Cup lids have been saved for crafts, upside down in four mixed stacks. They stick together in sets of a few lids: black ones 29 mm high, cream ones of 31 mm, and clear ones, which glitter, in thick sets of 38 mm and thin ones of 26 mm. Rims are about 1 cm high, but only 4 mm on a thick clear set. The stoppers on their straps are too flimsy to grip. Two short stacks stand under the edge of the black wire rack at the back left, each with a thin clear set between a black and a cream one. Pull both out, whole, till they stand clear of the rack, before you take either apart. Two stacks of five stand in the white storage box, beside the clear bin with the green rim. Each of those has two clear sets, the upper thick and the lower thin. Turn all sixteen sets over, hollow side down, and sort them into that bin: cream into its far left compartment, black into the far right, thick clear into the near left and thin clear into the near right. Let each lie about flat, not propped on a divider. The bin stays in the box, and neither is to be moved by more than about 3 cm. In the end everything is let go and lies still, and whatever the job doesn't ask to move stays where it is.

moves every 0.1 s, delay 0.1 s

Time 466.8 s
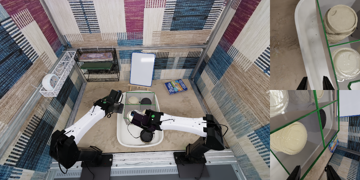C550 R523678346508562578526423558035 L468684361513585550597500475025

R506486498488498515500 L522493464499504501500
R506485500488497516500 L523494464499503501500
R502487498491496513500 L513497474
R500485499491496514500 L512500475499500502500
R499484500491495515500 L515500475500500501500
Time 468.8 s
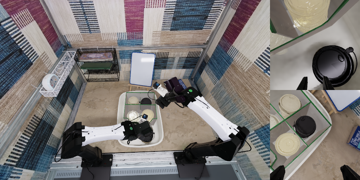C550 R540656363468578554569480569091 L506699326523587544588500453025

R501475510489492526500 L496504503
R502476513488493526500 L493505501
R492483503490490521500 L493505500
R489485501491489520500 L494503500
R489486500493490519500 L496501500
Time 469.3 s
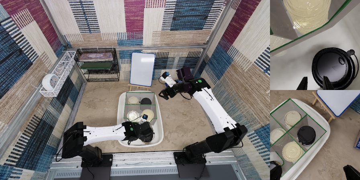C550 R546649371451574547573506568091 L506699327523586546589501454025

R492484503494491519500 L497501499
R492486502495493516500 L498501499
R488488500496492514500
R485491498497492513500
R486493500498493512500
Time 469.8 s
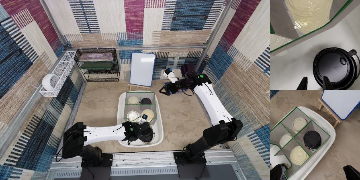C550 R547647376442570542571519568091 L505700327522586546589501455025

R487494501498494511500
R487493503499495511500
R487492505499496511500
R488490504501496510500
R489488502502496509500
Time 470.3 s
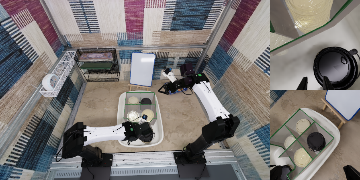C550 R546649378437568538569528567091 L505700327522586546589502455025

R490487500502495508500
R491488499502495507500
R492489499502495506500
R492491497502495506500
R493492497502496505500
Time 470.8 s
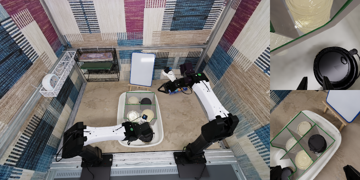C550 R545648378435566537568529567091 L505700327522586546589502455025

R494493498502497504500
R497495499501498502500
R498497499
hold
hold
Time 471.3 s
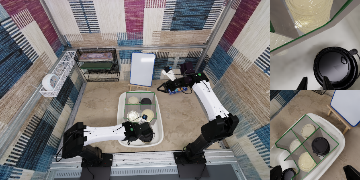C550 R543646378431563536565531569091 L505700327522586546589502455025

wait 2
L500509503
L500519505
L501529508
L505534510
L508532512
